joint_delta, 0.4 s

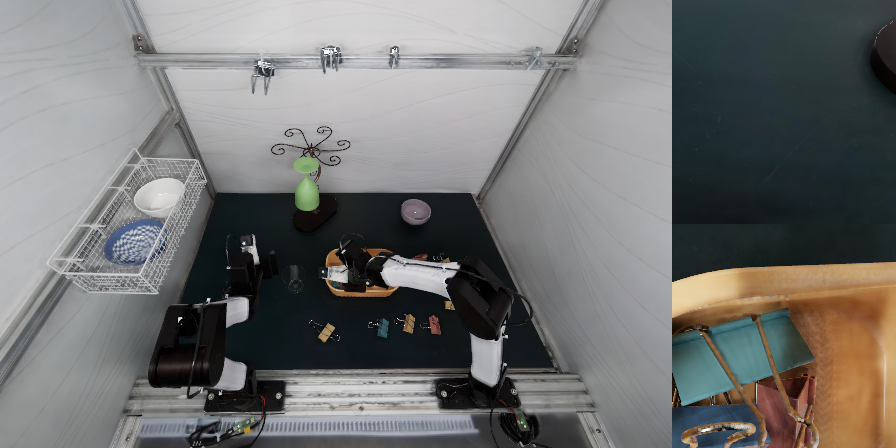R joints 48 113 75 -23 10 -43, 332 28 55, 45 25 -86, 89 -7 45, 17. L joints 1 83 23 35 -2 -5, 382 319 102, 91 5 -42, 8 -99 7, 88. Camera -133 78 880, 64 -1 -77, -1 -100 1

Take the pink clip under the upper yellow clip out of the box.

R490504505499491492489 L500500500500500500501
